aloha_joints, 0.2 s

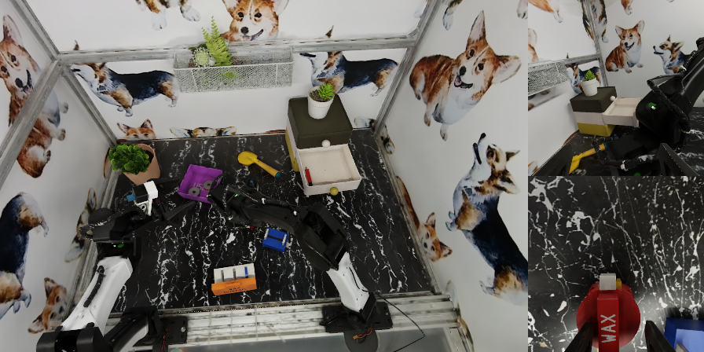R joints 49 123 99 -58 22 64, 330 -1 56, 35 -15 -92, -26 -96 5, 45. L joints 2 62 33 50 66 -9, 277 160 334, 41 -90 14, -89 -43 -17, 75. Camera -110 -26 954, 56 -3 -83, -6 -100 -1
[0.029, 1.079, 0.579, 0.866, 1.153, -0.166, 0.81, 0.858, 2.155, 1.729, -1.009, 0.389, 1.114, 0.48]

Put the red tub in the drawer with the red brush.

[0.029, 1.079, 0.579, 0.866, 1.152, -0.164, 0.81, 0.866, 2.067, 1.788, -1.074, 0.399, 1.097, 0.48]
